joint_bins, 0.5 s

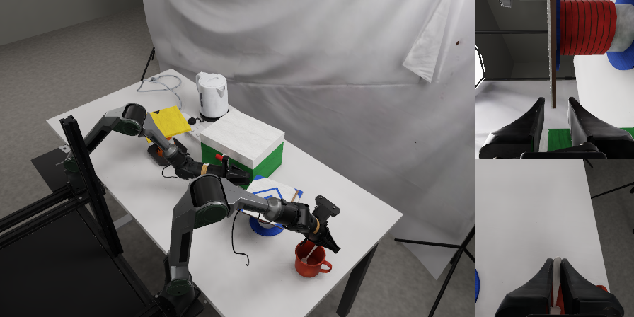R joints -45 103 -62 31 25 -48, 404 -461 109, 57 -6 -82, -9 -100 0, 9. L joints -42 137 -70 14 -62 83, 394 -135 110, 57 -82 -1, 0 1 -100, 26. Camera -230 -798 1037, 49 55 -68, 75 -67 0

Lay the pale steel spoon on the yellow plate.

133 123 84 89 171 177 0 128 128 128 128 128 128 66
